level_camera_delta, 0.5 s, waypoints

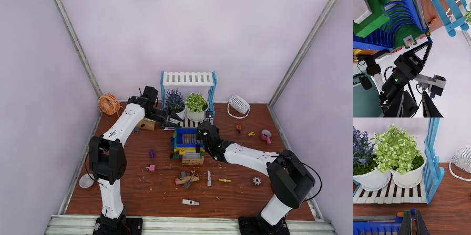R 141 716 538, 0 40 92, 100 0 -1, 7. L 13 643 493, 88 47 -5, 28 -43 86, 26. Camera 882, 0 77 63, 100 0 0

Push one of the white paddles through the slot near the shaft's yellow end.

R500500500500500500515 L500500500500500500499
